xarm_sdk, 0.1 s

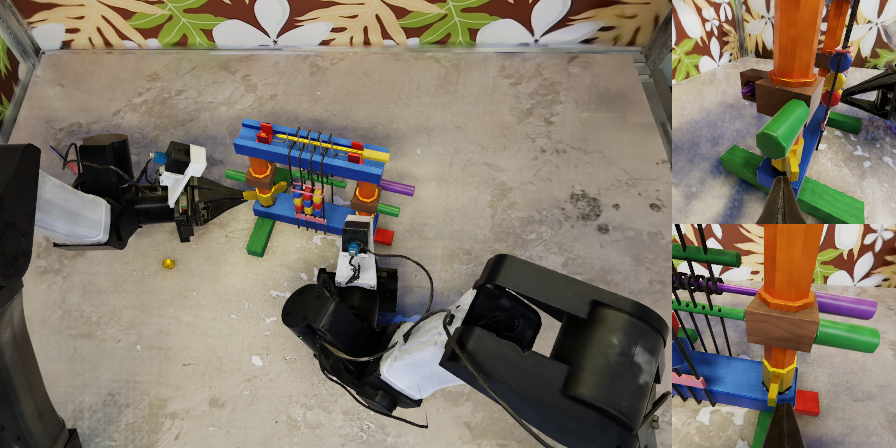R 322 -36 53, 95 -15 -26, -13 -99 8, 0. L 396 147 57, 17 -98 -13, -98 -18 6, 0. Camera -6 -5 720, 48 1 -88, 1 -100 -1
right.set_servo_cartesian([321.9, -35.8, 53.4, 163.2, -74.4, 8.6])
right.set_gripper_position(0)
left.set_servo_cartesian([395.7, 146.5, 56.8, 156.0, -81.6, -55.8])
left.set_gripper_position(0)

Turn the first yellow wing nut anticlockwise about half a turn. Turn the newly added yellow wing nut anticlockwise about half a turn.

right.set_servo_cartesian([328.0, -26.6, 69.9, 179.8, -73.2, 1.2])
left.set_servo_cartesian([399.0, 144.2, 69.3, 176.7, -81.3, -71.8])
